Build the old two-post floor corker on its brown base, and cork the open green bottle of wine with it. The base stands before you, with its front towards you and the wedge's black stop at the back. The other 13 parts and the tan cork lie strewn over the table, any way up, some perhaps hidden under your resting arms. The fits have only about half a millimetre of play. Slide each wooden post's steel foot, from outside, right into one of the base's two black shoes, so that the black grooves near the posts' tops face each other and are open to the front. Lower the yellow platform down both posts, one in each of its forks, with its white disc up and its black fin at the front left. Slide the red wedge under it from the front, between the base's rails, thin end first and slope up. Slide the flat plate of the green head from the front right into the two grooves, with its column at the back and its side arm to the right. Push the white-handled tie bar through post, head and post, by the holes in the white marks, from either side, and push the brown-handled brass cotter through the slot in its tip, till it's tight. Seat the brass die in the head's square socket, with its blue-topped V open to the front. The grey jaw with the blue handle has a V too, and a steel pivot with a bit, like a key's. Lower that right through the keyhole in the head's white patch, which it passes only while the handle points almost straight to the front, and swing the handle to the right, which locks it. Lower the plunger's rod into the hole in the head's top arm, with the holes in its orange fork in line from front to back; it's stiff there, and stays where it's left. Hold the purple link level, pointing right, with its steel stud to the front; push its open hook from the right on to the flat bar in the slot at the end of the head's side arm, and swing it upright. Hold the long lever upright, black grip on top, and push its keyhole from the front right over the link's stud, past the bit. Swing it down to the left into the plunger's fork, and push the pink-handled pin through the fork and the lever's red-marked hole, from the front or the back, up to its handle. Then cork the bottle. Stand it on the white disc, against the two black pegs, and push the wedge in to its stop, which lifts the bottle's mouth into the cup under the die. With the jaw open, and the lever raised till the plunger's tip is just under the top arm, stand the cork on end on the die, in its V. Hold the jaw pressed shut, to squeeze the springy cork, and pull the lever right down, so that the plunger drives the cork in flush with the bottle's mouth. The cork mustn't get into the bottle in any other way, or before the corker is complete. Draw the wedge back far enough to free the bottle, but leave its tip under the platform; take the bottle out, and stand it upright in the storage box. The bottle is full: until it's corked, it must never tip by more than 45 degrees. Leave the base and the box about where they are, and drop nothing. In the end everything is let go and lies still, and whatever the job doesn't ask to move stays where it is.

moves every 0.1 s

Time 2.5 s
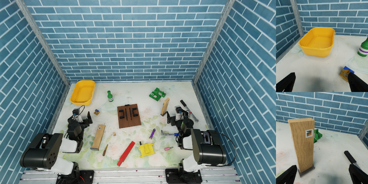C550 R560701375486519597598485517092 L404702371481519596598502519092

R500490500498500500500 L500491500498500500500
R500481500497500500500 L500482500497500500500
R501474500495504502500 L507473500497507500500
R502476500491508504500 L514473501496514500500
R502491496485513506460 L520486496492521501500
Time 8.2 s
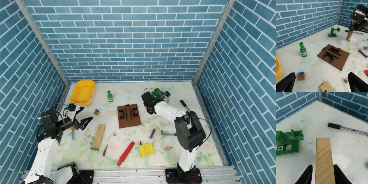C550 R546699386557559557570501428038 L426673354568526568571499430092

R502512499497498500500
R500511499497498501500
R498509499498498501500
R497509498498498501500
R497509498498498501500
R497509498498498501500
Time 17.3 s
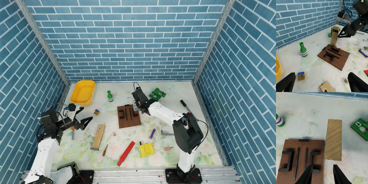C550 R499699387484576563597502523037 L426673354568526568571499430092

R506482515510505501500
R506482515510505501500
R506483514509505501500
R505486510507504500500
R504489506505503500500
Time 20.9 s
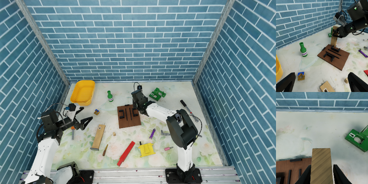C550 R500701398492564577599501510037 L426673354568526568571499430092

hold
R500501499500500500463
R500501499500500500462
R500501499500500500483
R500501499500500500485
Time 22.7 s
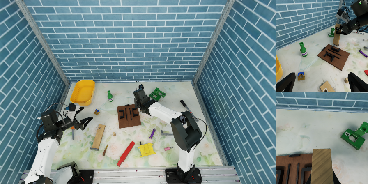C550 R504696395491565575599499512016 L426673354568526568571499430092

R494476475504493504490
R490493481502494502490
R489501489501495502490
R490496495503496503490
R491492499504497504490
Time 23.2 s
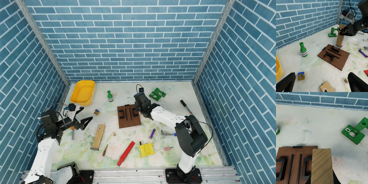C550 R504697388489566574599498516016 L426673354568526568571499430092

R490492500504497504490
R489493500503497504490
R489495500503497503490
R490496499502498503490
R491496499502498502490
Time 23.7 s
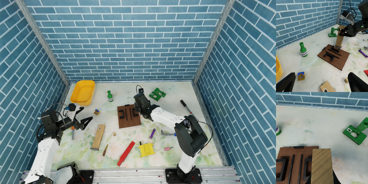C550 R503698388488565575599499517016 L426673354568526568571499430092

R492496500502498502490
R493495501502498502490
R494496501501498502490
R494495500
R494496500
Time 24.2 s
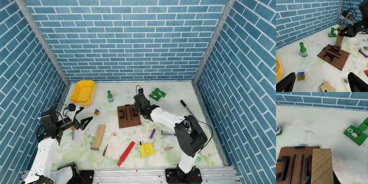C550 R502698388487564575599500517016 L426673354568526568571499430092

R495496500
R496496501
R498496501
R499497501
R499497501
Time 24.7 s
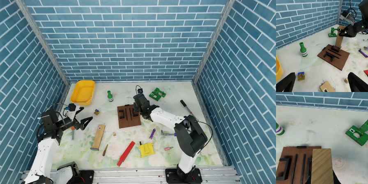C550 R501698388485564575598501519016 L426673354568526568571499430092

R499497501
R500497501
R500497501
R500497501
R500497501
R500497501
R500497501
R500497501
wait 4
R499501500
R497501500501501500490
R496502499
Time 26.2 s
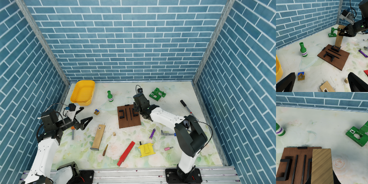C550 R500697388485564576598501519016 L426673354568526568571499430092

R495504499
R495504500
R496505500
R495505500
R493505500
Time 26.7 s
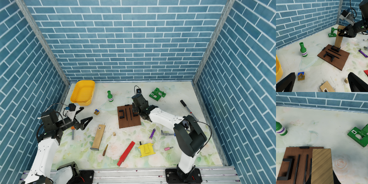C550 R499697388485563576598500520016 L426673354568526568571499430092

R494505500
R495504500
R495504499
R495504499
R495504499
R495504499
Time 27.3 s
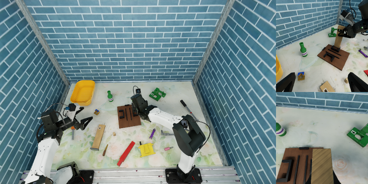C550 R498697388486563577598499518016 L426673354568526568571499430092

R496504499
R496503499
R497502499
hold
R502500502
R502500501
R502500501
R502500501
R499500500499500500509
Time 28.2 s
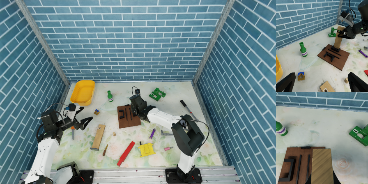C550 R497698387486563576598500518016 L426673354568526568571499430092

R497501500
R495501499
R494501499
R495500499
R496499499
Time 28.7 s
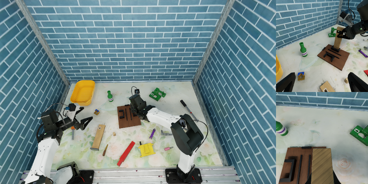C550 R496698387485564576598501518016 L426673354568526568571499430092

R497499499
hold
hold
hold
hold
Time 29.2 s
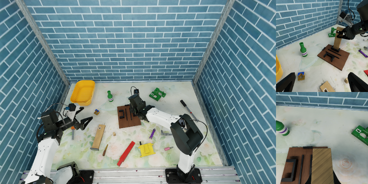C550 R495698387485564575598501519016 L426673354568526568571499430092

R502499499
R502499499
R502499499
R502499500
R502499500
R502499500
R500499500
R499500499501501499500
R497500499
R494500499
R495500500
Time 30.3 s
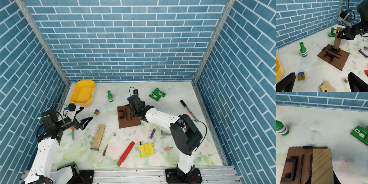C550 R494698387487564576598499518016 L426673354568526568571499430092

R496500500
R496500500
R496500500
R496500500
R497500500
R497500500
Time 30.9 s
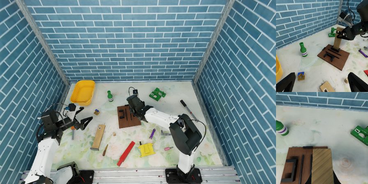C550 R494698387487563576599499517016 L426673354568526568571499430092

R498500500
R498500500
R498501500
R498500500
R498500500
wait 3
R499500500
R498501500
hold
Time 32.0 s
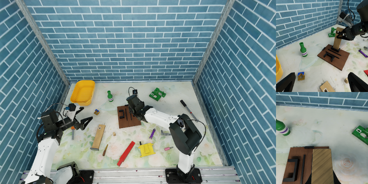C550 R493698387486563576598500518016 L426673354568526568571499430092

hold
hold
R502500501
R502500501
R502501501
R502501501
R502500501
R502500501
R502500500
R502500500
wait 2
R500500500
R499500499
R499500500
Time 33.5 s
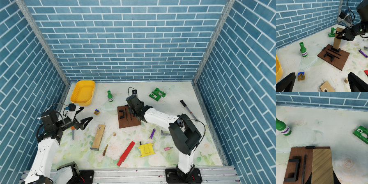C550 R492698387486563576598500518016 L426673354568526569571499430092

hold
hold
hold
hold
R500500499501500499526
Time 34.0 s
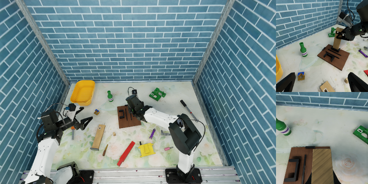C550 R492698387486563576598500518021 L426673354568526569571499430092

R500501499501500499526
R500503498500500499515
R502506496498499498500
R502507496497499498500
R503507496497499498500
R503507496497499498500
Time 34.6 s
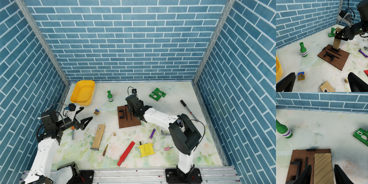C550 R491697387486561578598501517041 L426673354568526569571499430092

R502507496498499498500
R502506497
R501505497
R501505497
R501504498
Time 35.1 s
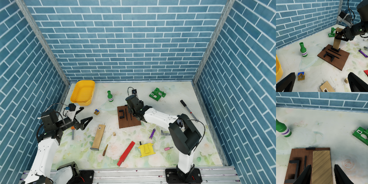C550 R492698387486562577598500517041 L426673354568526569571499430092

R501503499
hold
hold
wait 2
R500497497 L502508499493497502500
R501494494 L503516498486493504500
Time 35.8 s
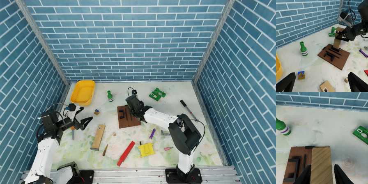C550 R492699386486563576598499518041 L426674354567529569572497431092

R501492491 L503522495480490506500
R501487490 L502522493478488508500
R501480487 L498522490476486510474
R503475485 L496523488475485511474
R505470481502502501500 L495524486474485511485
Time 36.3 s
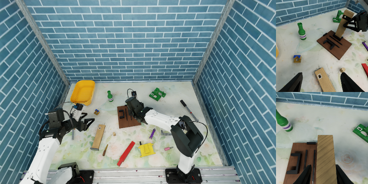C550 R492697382485564575598499521041 L428682351555552565580488441067

R508466479501503501500 L494525484474485512500
R512462478502498502500 L494524483474485512500
R515459478504493503500 L494524483474485512500
R521461478506486505500 L494523482474485513500
R525466478507480506500 L494522482475485513500
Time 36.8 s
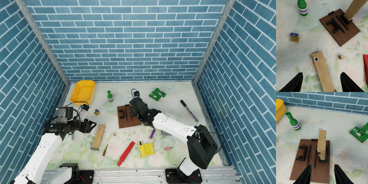C550 R497685372477562575596501529041 L429689346539577551588485456066

R530474481508478507500 L494520482476486513500
R530476483510476508500 L494519481477486513500
R517478486510479507500 L493514484482488511500
R516478486511480508500 L494513484483489510500
R518479486512480508500 L495512484483489510500
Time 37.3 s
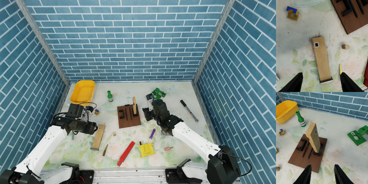C550 R512681366458555572588505548041 L430696341523591534595487470066

R519482486511482508500 L497510486485491509500
R523480487513483508500 L499511486484491510500
R522479485514483508500 L499511486484491511500
R517482486512485506500 L499509488486492510500
R519482485513485506500 L499517487485492510500
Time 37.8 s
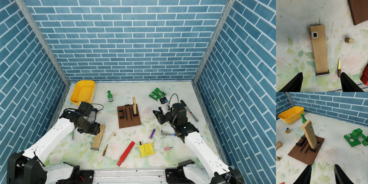C550 R526679362445544571581507558041 L432700338513598517597491479066

R518482485513485506500 L498522486485492511500
R515486486511487505500 L499521488487493510500
R508485486511488504500 L497521490491495508500
R501485487510488503500 L495519492494496506500
R502487489509490503500 L495520492495497505500
